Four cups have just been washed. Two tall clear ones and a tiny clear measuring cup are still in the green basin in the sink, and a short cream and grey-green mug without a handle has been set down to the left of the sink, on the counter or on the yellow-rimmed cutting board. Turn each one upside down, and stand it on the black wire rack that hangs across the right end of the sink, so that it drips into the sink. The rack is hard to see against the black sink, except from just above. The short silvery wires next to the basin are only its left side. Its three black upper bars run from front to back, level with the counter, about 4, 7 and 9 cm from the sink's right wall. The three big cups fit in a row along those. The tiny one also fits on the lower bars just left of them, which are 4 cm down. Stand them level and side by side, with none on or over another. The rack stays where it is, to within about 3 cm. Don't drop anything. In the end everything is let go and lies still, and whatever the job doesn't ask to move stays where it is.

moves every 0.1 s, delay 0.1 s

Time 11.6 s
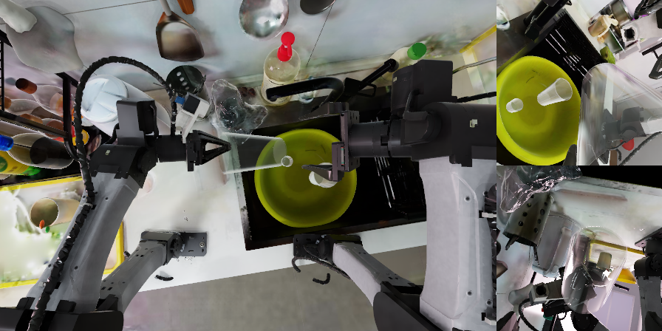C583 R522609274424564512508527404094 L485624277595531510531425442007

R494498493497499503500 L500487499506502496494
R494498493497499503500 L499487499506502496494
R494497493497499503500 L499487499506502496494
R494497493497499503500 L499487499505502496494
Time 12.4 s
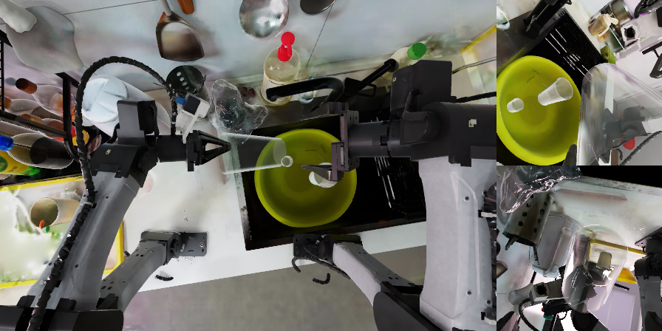C583 R521609274424564512508527404094 L485624277595531510531425441007

R495497493497499503500 L500486500506501496494
R495498493497499503500 L500486500506501496494
R489502489496501505500 L500486500506502496494
R483506485494502506500 L500486499506502496494
R479509485494504507500 L500486499505502496494
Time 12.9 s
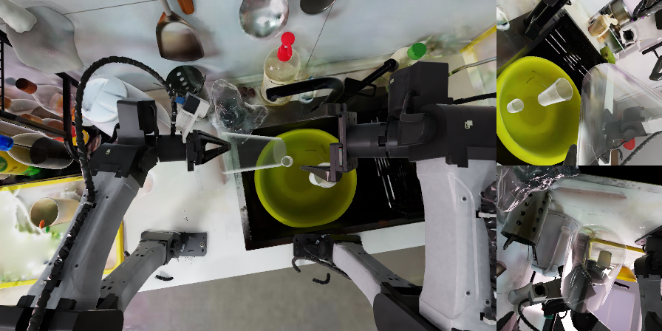C583 R520611273423563510507525403094 L485624277595531510530425441007

R479508490496505506500 L500486499505502496494
R479509497498505506500 L500486499505501496494
R478510502498504505500 L500486499505502496494
R479509506499503504500 L500486499506502496494
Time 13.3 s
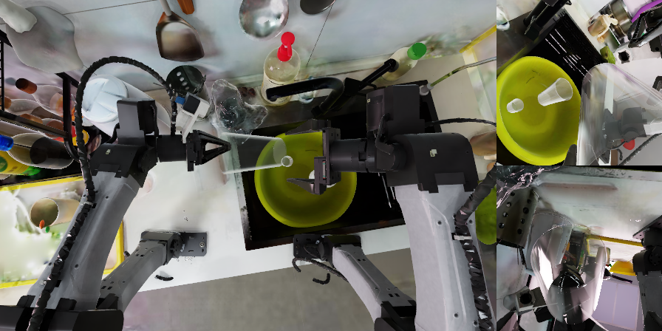C583 R514615268421561509504520402094 L485624277595531510530425441007

R480509507500503503500 L500486499506502496494
R483508507501503502500 L499486499506502496494
R485507507 L500486499506502496494
R491504507 L500486499505502496494
